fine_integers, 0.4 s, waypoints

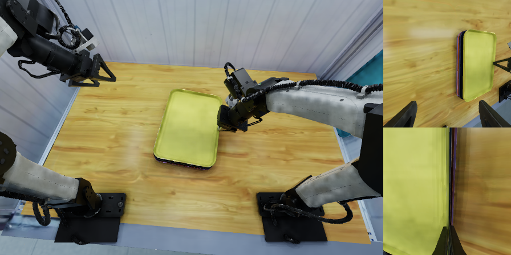R 252 -106 49, 5 36 -93, -17 -92 -36, 3. L 326 260 214, 18 -51 -84, -17 -86 48, 76. Camera -33 0 615, 45 0 -89, 0 -100 0
25154,-10649,4878,-27570,2508,-195,329,32649,26013,21411,26008,-1648,2944,7591

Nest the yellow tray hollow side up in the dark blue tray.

25202,-10776,4868,-27591,2710,-185,0,32650,26007,21410,25989,-1660,2949,7638
